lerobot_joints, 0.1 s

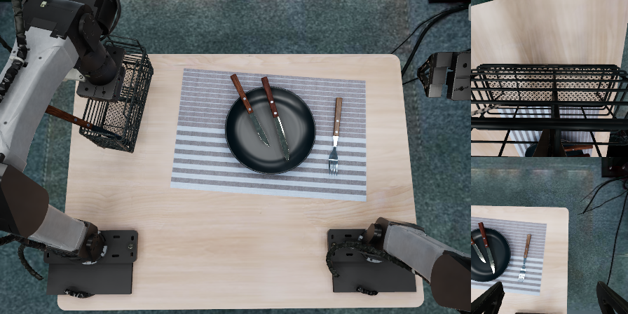R joints -12 77 97 -83 -7 -12, 276 -348 309, 47 2 -88, 3 -100 -1, 93. L joints -14 100 89 -80 0 -93, 307 233 155, -1 -1 -100, 98 -18 0, 3. Camera 26 6 858, 20 -1 -98, 0 -100 1
{"right_j1.pos": -11.9, "right_j2.pos": 76.6, "right_j3.pos": 97.3, "right_j4.pos": -83.2, "right_j5.pos": -6.9, "right_j6.pos": -12.1, "right_grip.pos": 100, "left_j1.pos": -14.0, "left_j2.pos": 99.9, "left_j3.pos": 89.4, "left_j4.pos": -79.6, "left_j5.pos": 0.4, "left_j6.pos": -93.3, "left_grip.pos": 3}

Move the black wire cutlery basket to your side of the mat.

{"right_j1.pos": -11.9, "right_j2.pos": 76.6, "right_j3.pos": 97.3, "right_j4.pos": -83.2, "right_j5.pos": -6.9, "right_j6.pos": -12.1, "right_grip.pos": 100, "left_j1.pos": -23.6, "left_j2.pos": 94.5, "left_j3.pos": 82.4, "left_j4.pos": -78.5, "left_j5.pos": 0.0, "left_j6.pos": -94.9, "left_grip.pos": 0}
